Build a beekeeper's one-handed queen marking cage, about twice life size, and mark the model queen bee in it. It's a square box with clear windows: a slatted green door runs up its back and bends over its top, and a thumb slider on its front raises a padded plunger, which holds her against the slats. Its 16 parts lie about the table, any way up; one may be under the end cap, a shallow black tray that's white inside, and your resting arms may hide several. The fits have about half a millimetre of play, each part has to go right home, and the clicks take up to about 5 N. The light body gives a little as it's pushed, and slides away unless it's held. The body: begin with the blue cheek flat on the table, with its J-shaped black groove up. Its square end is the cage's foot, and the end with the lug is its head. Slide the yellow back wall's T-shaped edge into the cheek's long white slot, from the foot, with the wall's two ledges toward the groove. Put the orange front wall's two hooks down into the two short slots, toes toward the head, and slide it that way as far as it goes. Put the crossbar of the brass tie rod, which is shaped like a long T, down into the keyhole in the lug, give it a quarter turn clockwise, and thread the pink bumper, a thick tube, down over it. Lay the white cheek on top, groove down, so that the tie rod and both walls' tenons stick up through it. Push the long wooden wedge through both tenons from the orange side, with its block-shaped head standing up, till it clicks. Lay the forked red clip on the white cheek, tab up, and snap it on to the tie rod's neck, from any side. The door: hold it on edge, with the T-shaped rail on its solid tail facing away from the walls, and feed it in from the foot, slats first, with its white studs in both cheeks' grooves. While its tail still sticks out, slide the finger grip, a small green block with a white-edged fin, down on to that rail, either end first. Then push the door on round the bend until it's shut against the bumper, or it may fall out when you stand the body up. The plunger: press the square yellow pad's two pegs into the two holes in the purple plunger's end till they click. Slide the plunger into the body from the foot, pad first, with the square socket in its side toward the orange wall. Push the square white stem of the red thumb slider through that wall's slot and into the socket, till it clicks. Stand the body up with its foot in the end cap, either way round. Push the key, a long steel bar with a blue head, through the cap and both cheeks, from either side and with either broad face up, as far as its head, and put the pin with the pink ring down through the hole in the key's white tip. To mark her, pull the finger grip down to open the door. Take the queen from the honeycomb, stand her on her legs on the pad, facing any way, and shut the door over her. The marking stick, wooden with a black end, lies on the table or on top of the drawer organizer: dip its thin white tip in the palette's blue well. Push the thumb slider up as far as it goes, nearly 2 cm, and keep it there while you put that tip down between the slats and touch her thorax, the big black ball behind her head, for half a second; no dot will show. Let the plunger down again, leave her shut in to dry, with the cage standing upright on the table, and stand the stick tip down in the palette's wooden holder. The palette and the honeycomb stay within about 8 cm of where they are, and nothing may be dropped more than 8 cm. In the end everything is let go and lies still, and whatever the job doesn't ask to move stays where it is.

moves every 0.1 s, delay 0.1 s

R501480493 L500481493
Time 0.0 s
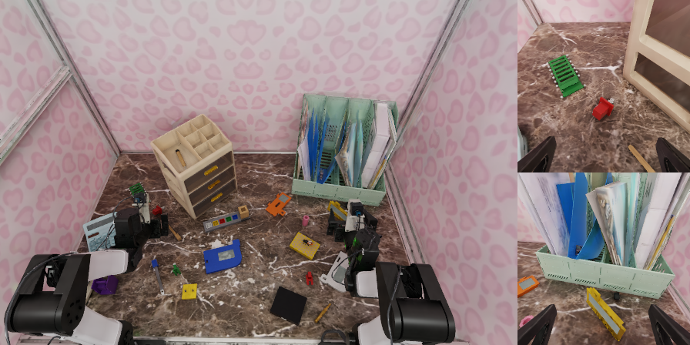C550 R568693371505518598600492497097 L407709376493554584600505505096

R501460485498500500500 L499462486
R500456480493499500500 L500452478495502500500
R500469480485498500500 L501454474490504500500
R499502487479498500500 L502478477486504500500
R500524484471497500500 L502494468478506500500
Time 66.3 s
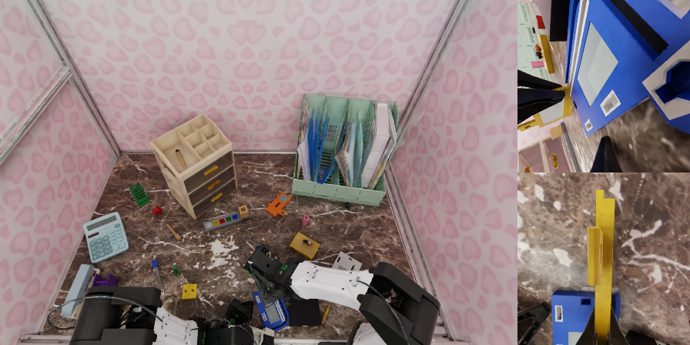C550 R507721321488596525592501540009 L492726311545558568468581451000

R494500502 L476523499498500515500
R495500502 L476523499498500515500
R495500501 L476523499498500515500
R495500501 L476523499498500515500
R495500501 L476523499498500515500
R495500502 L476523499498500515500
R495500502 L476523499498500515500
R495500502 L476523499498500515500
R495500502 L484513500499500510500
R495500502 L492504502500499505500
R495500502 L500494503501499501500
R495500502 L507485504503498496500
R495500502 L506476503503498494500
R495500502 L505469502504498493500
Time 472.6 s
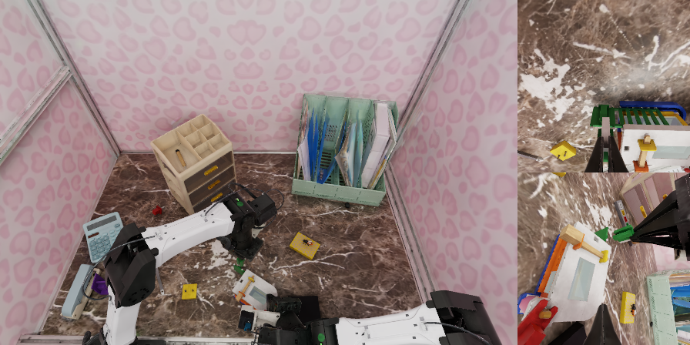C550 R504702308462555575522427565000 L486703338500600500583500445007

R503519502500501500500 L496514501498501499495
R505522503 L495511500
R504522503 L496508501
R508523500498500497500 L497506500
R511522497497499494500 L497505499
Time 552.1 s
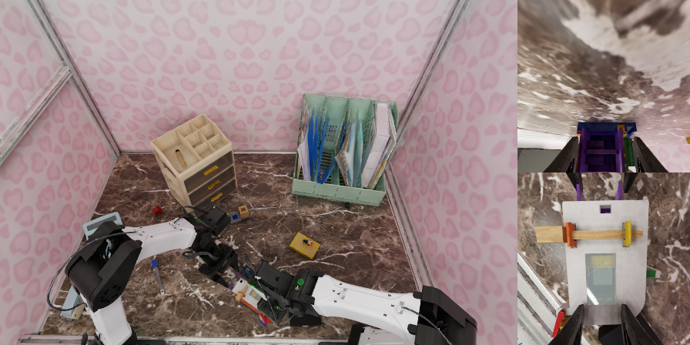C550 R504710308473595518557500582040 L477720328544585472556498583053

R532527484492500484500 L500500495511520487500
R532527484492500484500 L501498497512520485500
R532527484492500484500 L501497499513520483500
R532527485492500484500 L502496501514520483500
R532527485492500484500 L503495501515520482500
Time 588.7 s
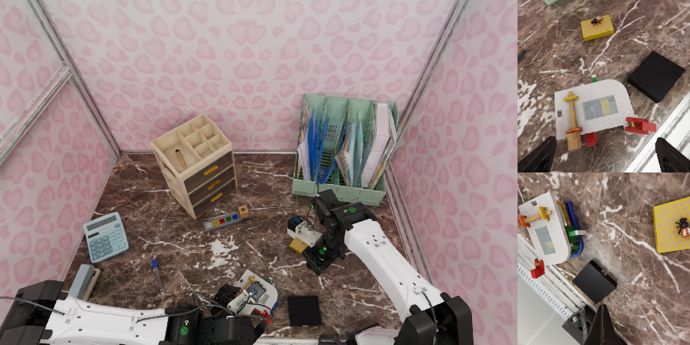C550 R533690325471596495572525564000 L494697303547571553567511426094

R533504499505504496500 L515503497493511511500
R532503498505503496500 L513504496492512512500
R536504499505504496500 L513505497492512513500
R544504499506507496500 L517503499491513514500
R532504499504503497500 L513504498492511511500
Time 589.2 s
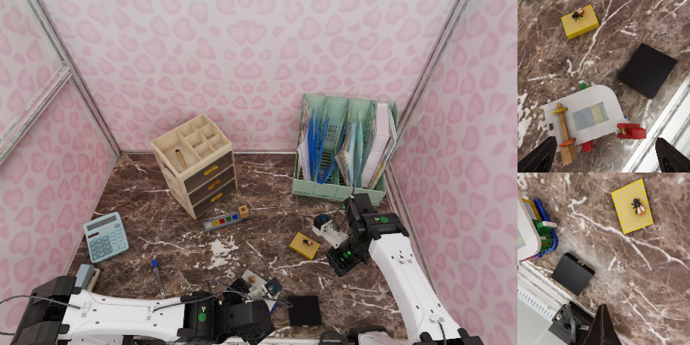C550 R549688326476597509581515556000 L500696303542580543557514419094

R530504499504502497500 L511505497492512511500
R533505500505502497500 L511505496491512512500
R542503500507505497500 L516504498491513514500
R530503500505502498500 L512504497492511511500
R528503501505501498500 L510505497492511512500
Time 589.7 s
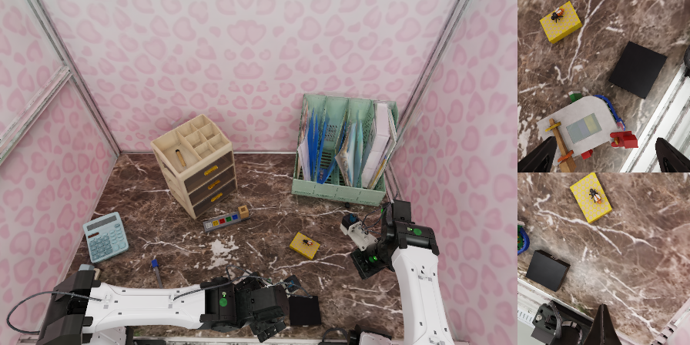C550 R565687325482596521589507546000 L506695304537587534546515412095

R530503503506502498500 L509506496491512513500
R539501504508505498500 L514504498490513514500
R528501505507502499500 L509505498491510511500
R513502506505498500500 L509506497490512514500
R502503507504495501500 L512505497488515517500
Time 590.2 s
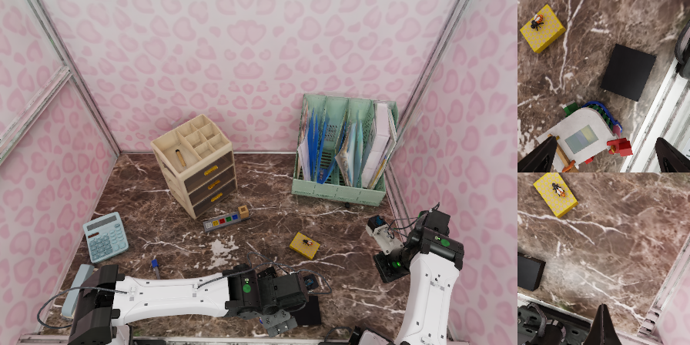C550 R578686324488595528593500537000 L512694304530592524534514407095

R499503507503496501500 L520512499486518519500
R498504506502497502500 L518523498485519521500
R498504506502497502500 L509537495485518522500
R498504505501498502500 L503541493486516521500
R499504504 L499538492487513518500
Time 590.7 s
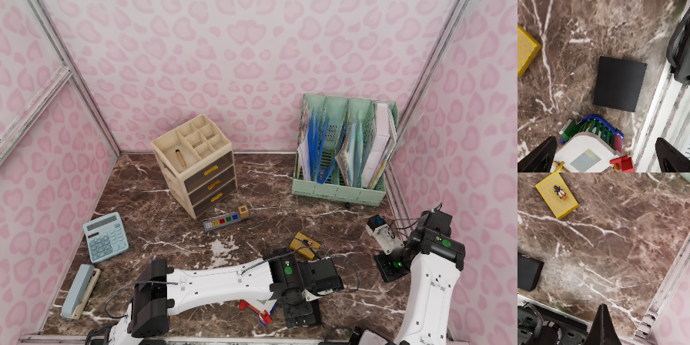C550 R578685325488594531592499540000 L523698306515598512514510402095

R499505502 L499530494489511514500
R499505501 L497525495491507509500
R499503500 L495521496492505506500
L495520496493503505500
L495522496494502505500
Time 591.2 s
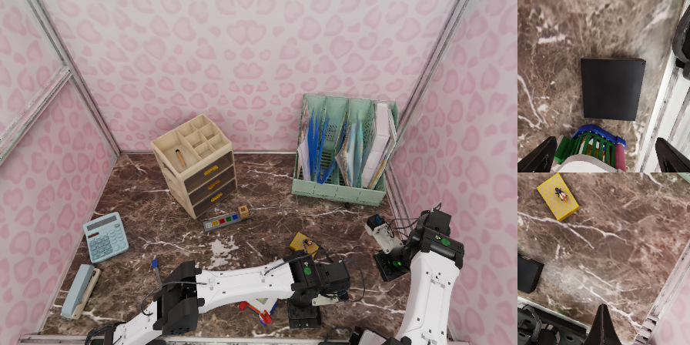C550 R578686326486594531591500541000 L525706306505600506503505400095

L495524497494501505500
L496525497494501505500
L497525497494501504500
L498524497494501503500
L498520497494501503500
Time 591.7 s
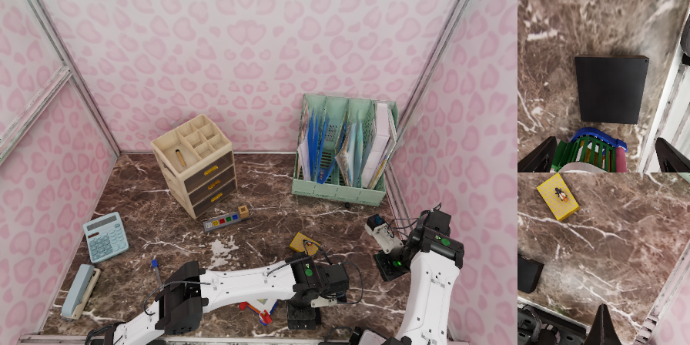C550 R578686326486594531591501541000 L524710306503600505502505400095

L498517497495500503500
L498515497495500503500
L498514497495500503500
L497514497495500503500
L497514497495500503500
L498512498495500502500
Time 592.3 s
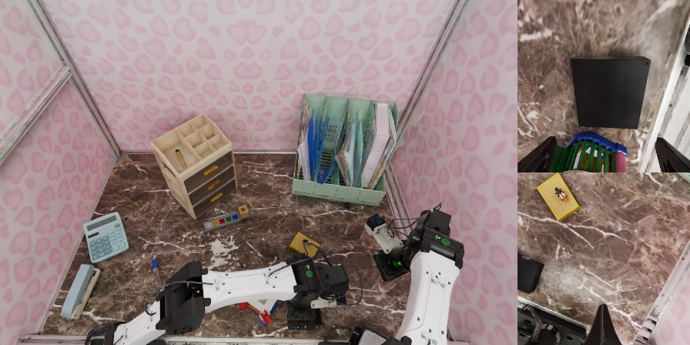C550 R578686326486594531591501541000 L524712305502600504502504400095

L498507499496500501500
L499502499
hold
hold
hold
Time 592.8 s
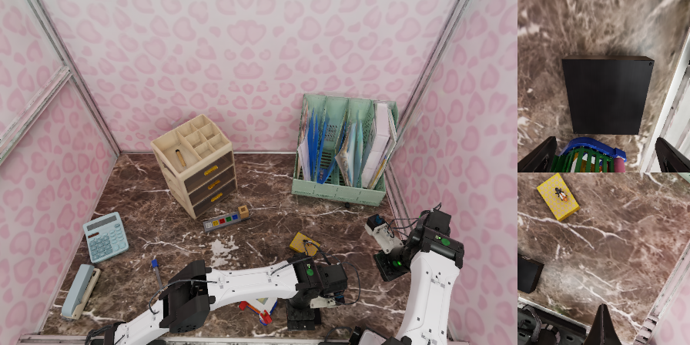C550 R578686326486594531591501541000 L524715305501600500502500400095

hold
L500506500
L500513500
L501511500
L502512501
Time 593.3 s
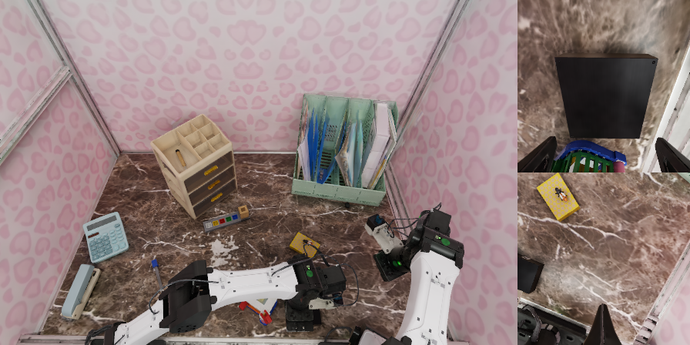C550 R578686326486594531591501541000 L523717305500600499502499400095

L504511501
L502514501
L503510501
L503509501
L503510501
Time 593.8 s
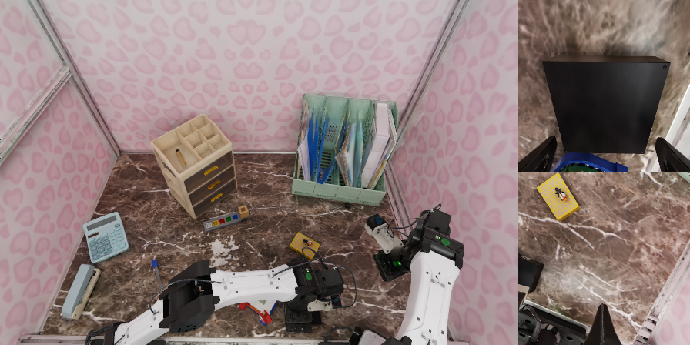C550 R578686326486594531591501541000 L523721305501600499502499400095

L501511500
L501513500
L501512500
L502509500
L501506500
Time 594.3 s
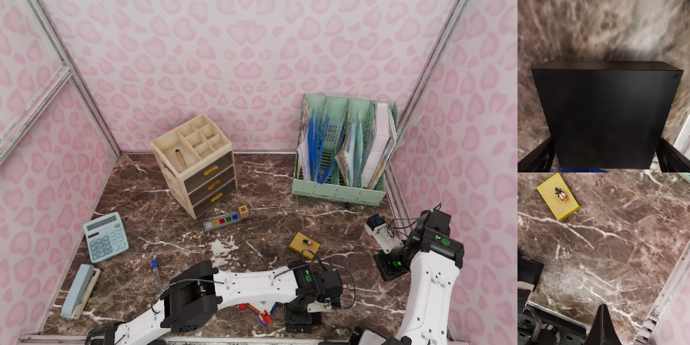C550 R578686326486594531591501541000 L523724305501600500502500400095

L501503500
L500503500
L501502500
L501502500
L500502500
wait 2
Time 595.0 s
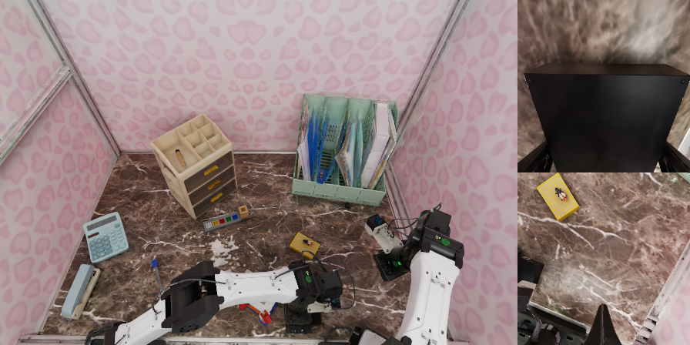C550 R578686326486594531591501541000 L523725305501600500502500400095

L501500500501500501469
L501500500501500501468
L501499501501500500483
L500499501501500500487
L500499501500500500487
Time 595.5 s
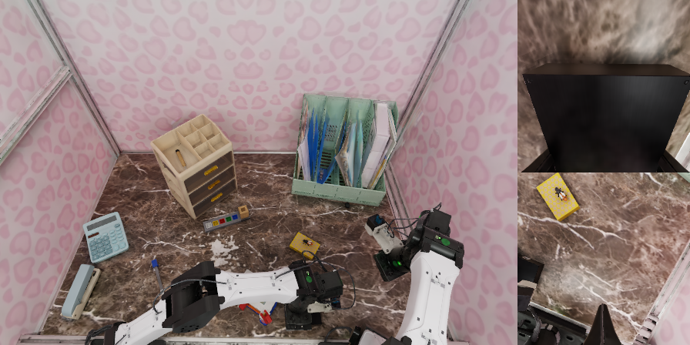C550 R578686326486594531591500541000 L523726305501600500502500400077

L500499501500500500487
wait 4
L500484500
L500469500
L500460500
L500452500
L497448499
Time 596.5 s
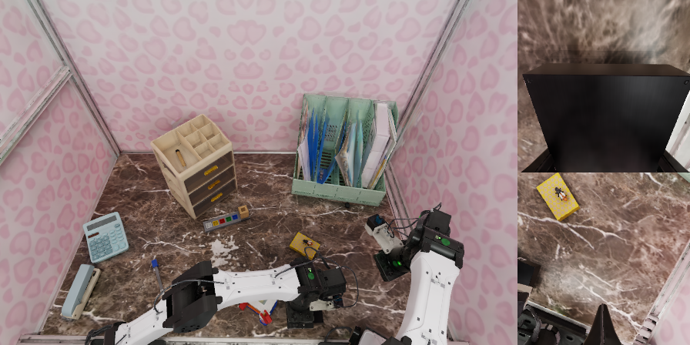C550 R578686326486594531591500541000 L524720305500600500502500400077

L495449499
R486497503504495505540 L489455506501500492490
R472494507507490510540 L483463513501500486490
R461491510511486515540 L479466520501501478490
R454489511512483518540 L490460528502500468490
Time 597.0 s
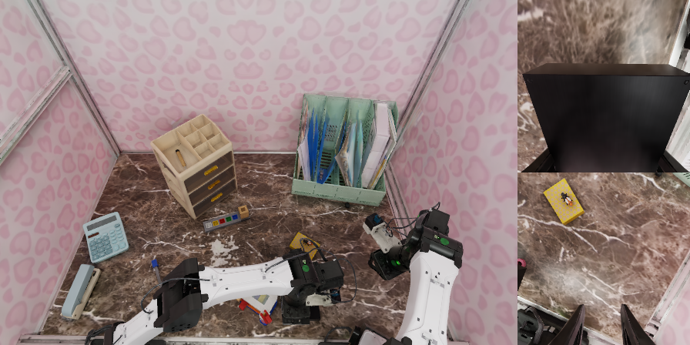C550 R575686327481593532590503544043 L518711306500600499502499400077

R451489510513482519540 L501457531504501461490
R449490509513482520529 L504459529505502460490
R450489509514482521513 L506462527505504460490
R451487511515483521500 L508462526505504460490
R452486512515483521500 L508459527505505459490
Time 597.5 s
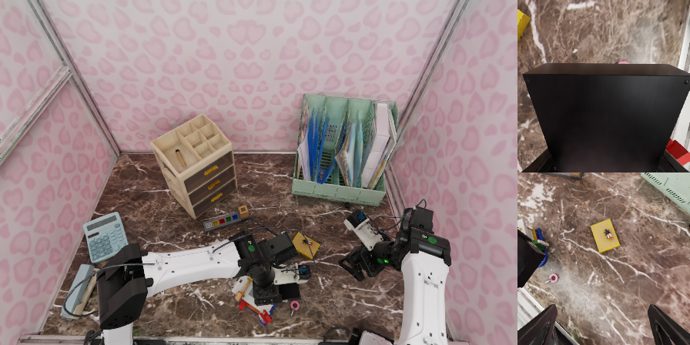C550 R559682331456581538578514561095 L507705316529596499505497400077

R451486512515483521500 L508456527506505458490
R452485512515483521500 L507453527507505458490
R453484512515484521500 L506451526507506458490
R454483512515484522500 L505450525508507457490
R454484513514484522500 L504449525509507457490
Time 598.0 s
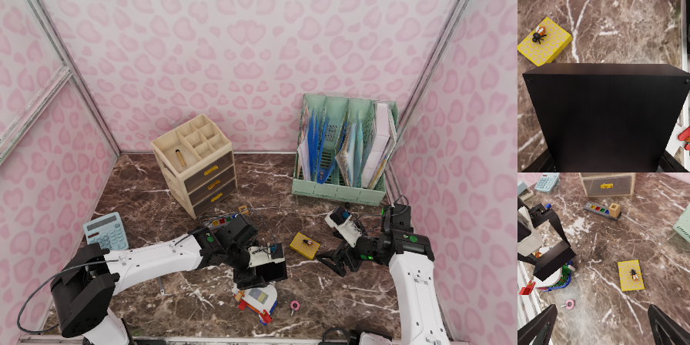C550 R542678335432563537559517579095 L501702327559581499506495400077

R455484513514484522500 L502448523510507457490
R455483513514485522500 L501445523511508457490
R456481512515485522500 L499442522512508457490
R456480512515484522500 L497440521513508457490
R457479513515484522500 L495440519514508458490
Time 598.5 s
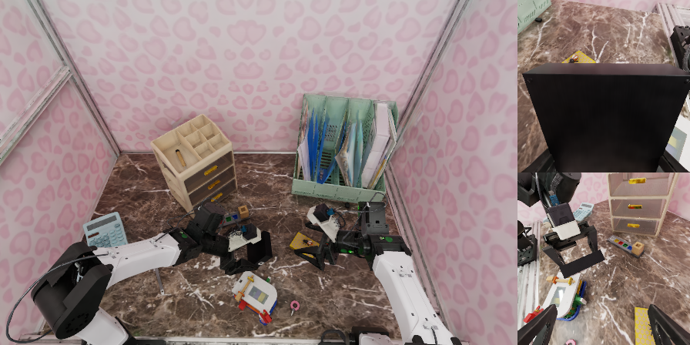C550 R525675339414541529538517591095 L495698338584555501507492401077

R458478512515484522500 L493442518514508459490
R458477511516484522500 L490446517513509460490
R458475510518483522500 L487450516513508462490
R472477506515488516500 L491454506513508471490
R476476504515489515500 L496455497514508479490
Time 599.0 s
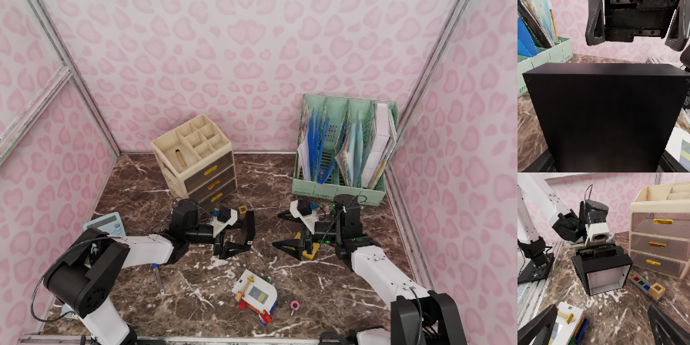C550 R509673344403517515518513598095 L490691349598519504506490401077

R477475501515490514500 L499457490515508485490
R475481500514489514500 L499466490513507489490
R483486497510492510500 L498474491511505492490
R488485496510495508500 L498479493509504494490
R489485494509497506500 L497482494509503495490
